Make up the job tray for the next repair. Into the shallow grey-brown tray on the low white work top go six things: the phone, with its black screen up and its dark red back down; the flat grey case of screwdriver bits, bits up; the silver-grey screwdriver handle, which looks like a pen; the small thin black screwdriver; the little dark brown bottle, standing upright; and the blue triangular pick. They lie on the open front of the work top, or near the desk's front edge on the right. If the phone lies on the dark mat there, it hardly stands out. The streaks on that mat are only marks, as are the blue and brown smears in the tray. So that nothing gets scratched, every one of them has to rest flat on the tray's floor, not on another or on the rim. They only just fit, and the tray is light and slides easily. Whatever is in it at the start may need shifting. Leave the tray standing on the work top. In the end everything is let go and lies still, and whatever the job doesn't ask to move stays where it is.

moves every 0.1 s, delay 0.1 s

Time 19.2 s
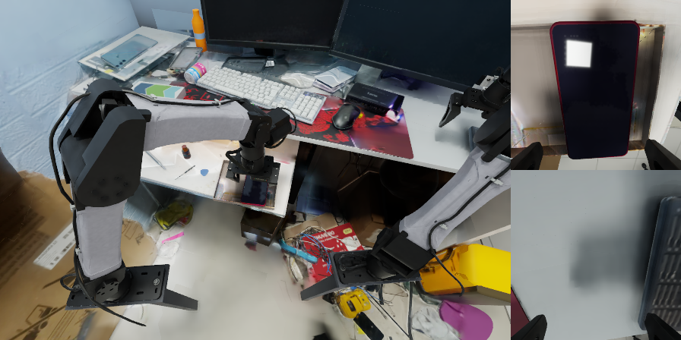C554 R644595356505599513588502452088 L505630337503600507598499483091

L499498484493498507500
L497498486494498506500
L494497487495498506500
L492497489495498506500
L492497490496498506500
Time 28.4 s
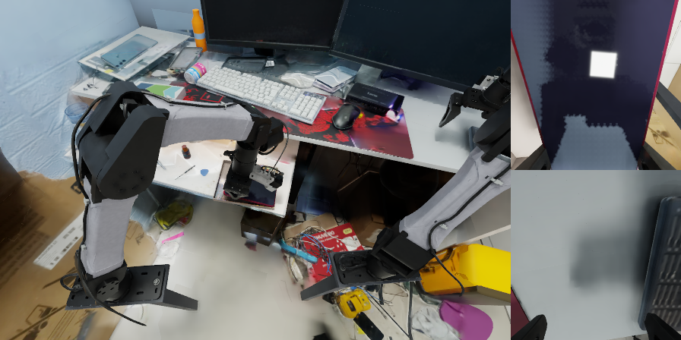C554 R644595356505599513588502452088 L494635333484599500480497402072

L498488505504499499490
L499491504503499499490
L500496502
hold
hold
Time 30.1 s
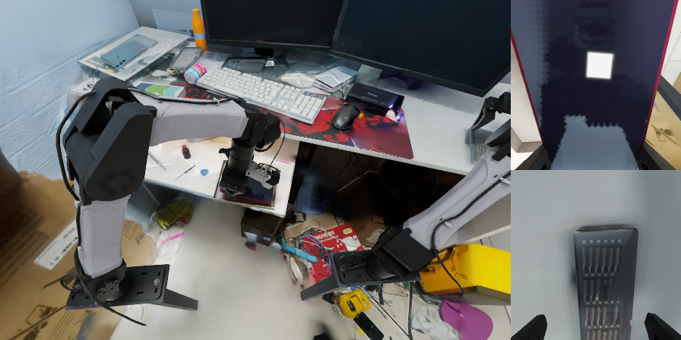C554 R666594352512598519586499449088 L492633334483599503480500402072

R512499503503498500500 L502513502
R509500502 L503514502
R506501502 L504517502
R503501502 L505516500
L508514499
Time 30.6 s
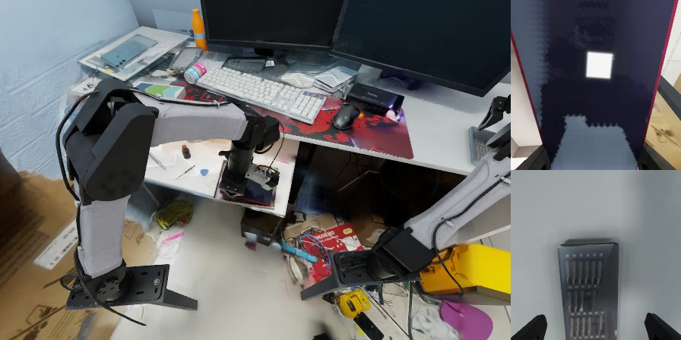C554 R671594353515597521586498449088 L492634334484599504480500402072

R498501500 L510513497
R497501500 L511513496
R498501500 L512514495
R498502499 L514514494
R499502499 L513514495
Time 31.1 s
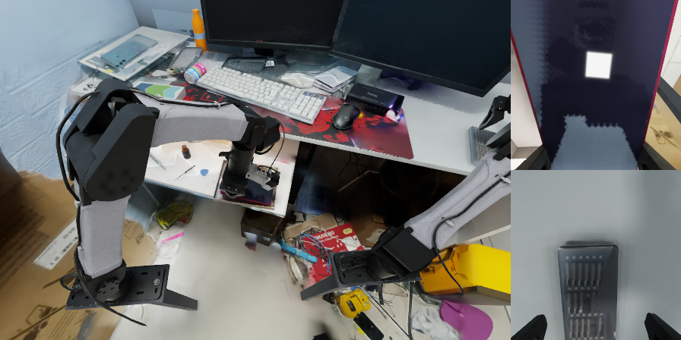C554 R671594353513597522586500450088 L493634333484599504482501402072

R499501500 L511514497
L510514498
L509514499
L508512499
L507509499
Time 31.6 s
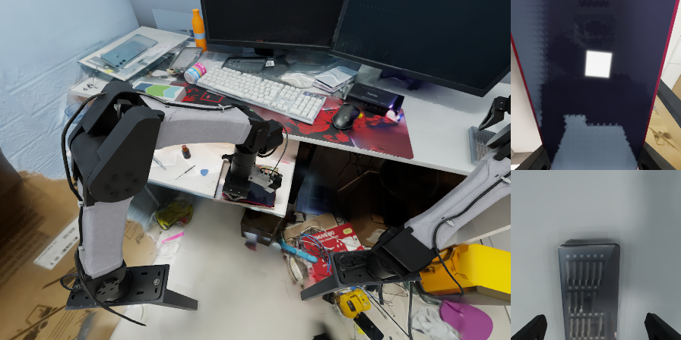C554 R670594353512597522587500450088 L495636333484599504482501402073

L505507499
L503501500
L501497502
L501497502
L501497502
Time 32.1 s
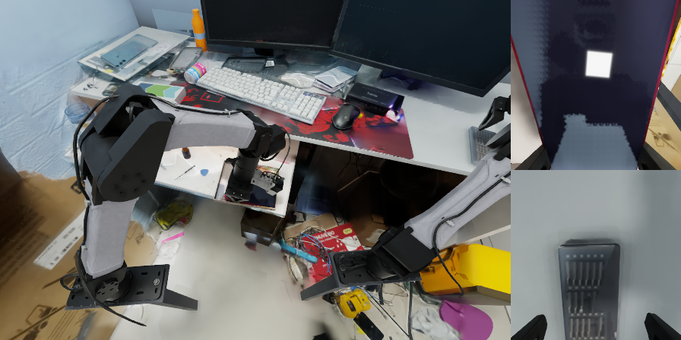C554 R670594353512597522587500450088 L496639332483598504482501402073

L500497501
L499498500
hold
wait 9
R498511501497501503500 L499499500500500500514
R496520503494501507500 L499499500500500501510
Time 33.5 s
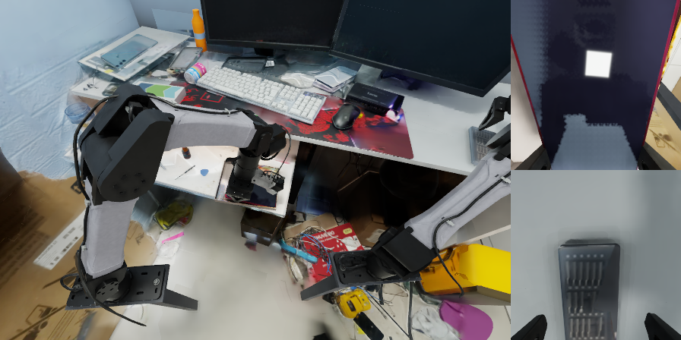C554 R670594353512597522587500450088 L496638332483599504482501402073

R496520502494501507500 L499499500500500501509
R495517500495501506500
R492511497496501504500
R493507498 L499493499
R493509498 L499489499
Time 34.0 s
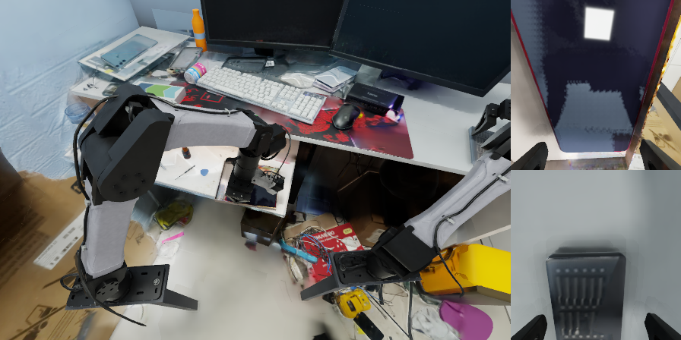C554 R671601353506598517586503449088 L496638332483599504482501402082

R494508499 L499487499
R496500501 L499489499
R498495502502501497500 L498488499
R498495502502501497500 L498487499
R498497502502501497500 L498486499
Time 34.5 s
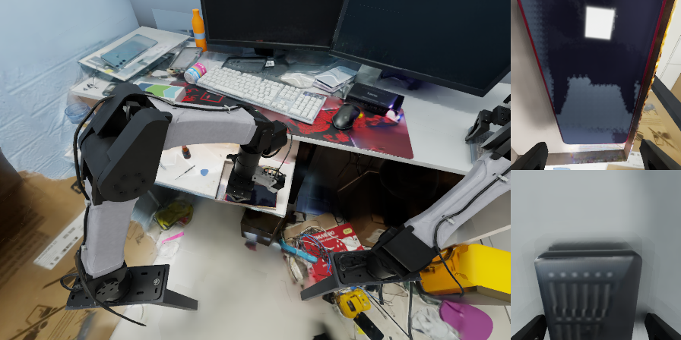C554 R670605352503599514586505449088 L496636333483598503482500402082

R498499502 L499485499
R498500502 L499485499
R498499502 L498488499
R498499502 L498492498
R498499502 L498494498
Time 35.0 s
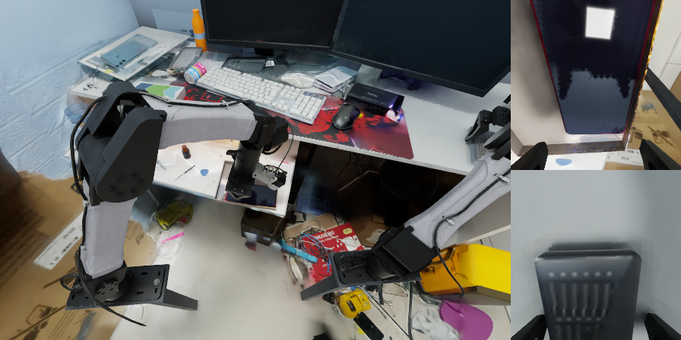C554 R670605352504599515586504449088 L496633333483598504482500402082

R498499502 L498495499
R498499502 L499495499
R498499501 L499495499
R498499501 L499495499
R498499501 L499496500
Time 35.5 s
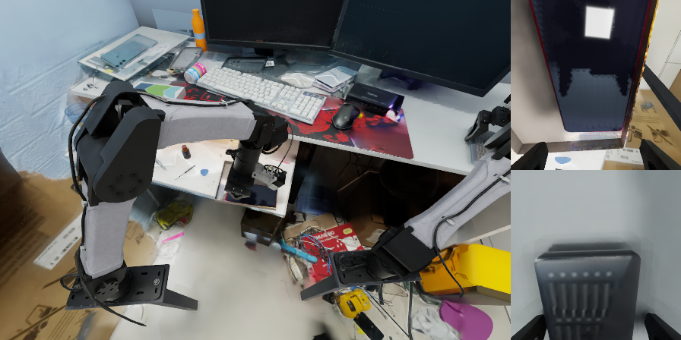C554 R670606352505599515585503448088 L496632332483598504482500402082

R498499501
R498499501
R498499501
R498499501
R498499501
R498499500
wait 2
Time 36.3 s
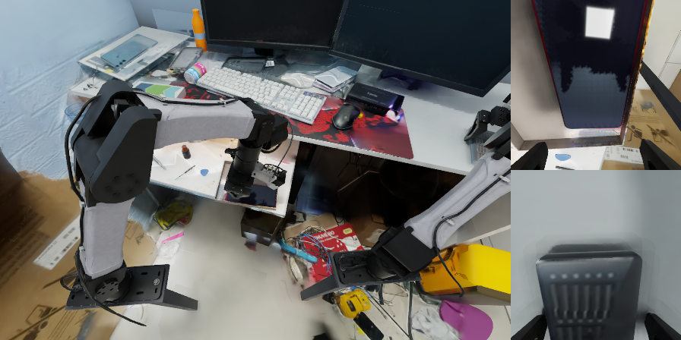C554 R670606353506599515585503448088 L496631332483598504482501402082

R499499500500499501460 L492500502500492499500
R499499500500499501460 L484498504500483498500
R500499500500500500460 L477497504500477497494
R501499499500500500460 L471499504499472497494
R501499499500500500460 L471502501499471497494
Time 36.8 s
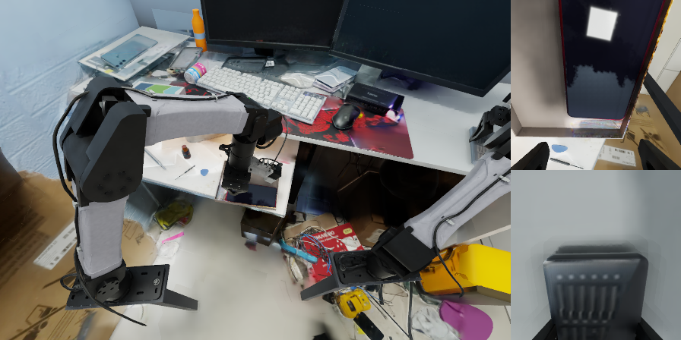C554 R669606353506599516586503448060 L490628335484599504499503400077

R501499499500500500460 L474504500498471496500
R501493499500500499490 L476504499498471495500
R501487499501500498490 L478503501499470494500
R501482499502500497490 L479503502500470494494
R502478500503500496490 L480504503500470494494
